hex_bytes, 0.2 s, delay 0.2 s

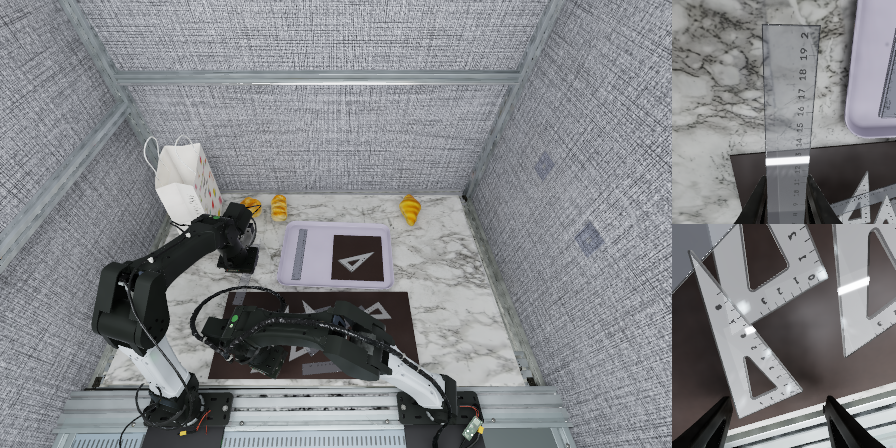R -183 850 225, 3 100 -2, 92 -4 -38, 69. L -264 783 469, 5 99 14, 100 -4 -8, 27. Camera 876, 0 77 64, 100 0 0

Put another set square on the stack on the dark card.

7F980980080080080040D7FF7FA7FB800800800D48
